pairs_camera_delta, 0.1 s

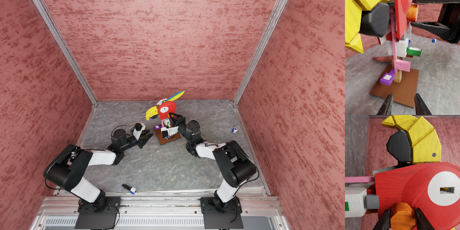R -9 8 843, -62 -62 47, 1 -62 -79, 30. L -134 107 868, 78 -33 54, 61 61 -51, 27. Camera 889, 0 -64 -77

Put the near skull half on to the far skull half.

R: position x=+2 y=+1 z=+3 rotation rx=-0.1 ry=+0.0 rz=+0.0 grip=-30 | L: position x=+0 y=+0 z=+0 grip=-1
